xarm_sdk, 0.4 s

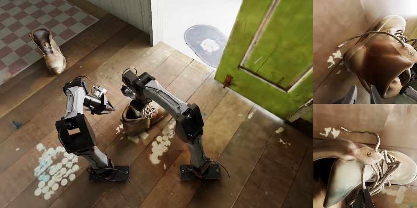R 296 62 185, 12 12 -99, 83 -56 3, 3. L 289 216 173, 8 -60 -80, 16 -78 61, 22. Camera -173 -31 1008, 51 1 -86, -1 -100 -3
right.set_servo_cartesian([295.8, 61.6, 184.7, 178.3, -9.4, 55.9])
right.set_gripper_position(29)
left.set_servo_cartesian([288.9, 215.6, 172.8, 142.7, 1.9, 10.0])
left.set_gripper_position(201)

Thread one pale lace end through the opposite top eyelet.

right.set_servo_cartesian([294.4, 60.1, 183.6, 178.6, -8.9, 55.2])
right.set_gripper_position(0)
left.set_servo_cartesian([288.7, 215.6, 172.7, 142.7, 2.0, 10.0])
left.set_gripper_position(202)
